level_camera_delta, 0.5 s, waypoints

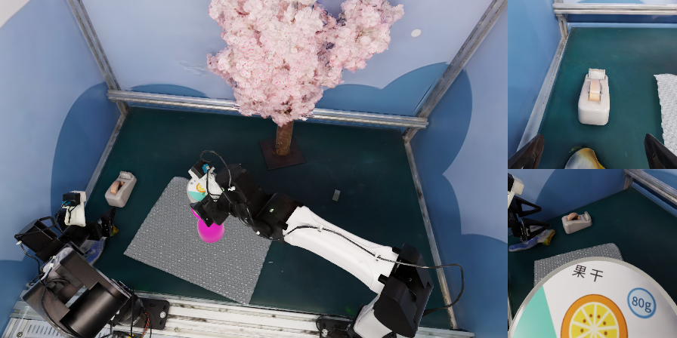R -104 656 359, -67 57 48, 59 1 81, 80. L -439 797 384, 9 39 92, 100 -1 -10, 95. Camera 896, 2 83 56, 100 -3 0

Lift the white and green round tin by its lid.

R493528504501499500494 L500500500500500500501
